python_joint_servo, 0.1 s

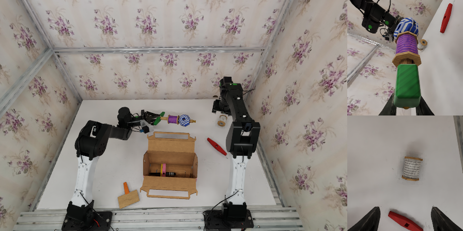R joints -3 131 128 -72 6 12, 502 -346 142, 26 -12 -96, -28 -96 5, 69. L joints -16 137 78 60 65 67, 477 15 131, 18 -98 2, -36 -8 -93, 26. Camera -141 -57 885, 65 -1 -76, -1 -100 1
right.servo_j([-0.054, 2.291, 2.236, -1.256, 0.103, 0.214])
right.gripper.move(0.069)
left.servo_j([-0.272, 2.391, 1.363, 1.050, 1.126, 1.168])
left.gripper.move(0.026)

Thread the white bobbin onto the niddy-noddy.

right.servo_j([-0.095, 2.380, 2.199, -1.117, 0.092, 0.318])
left.gripper.move(0.000)
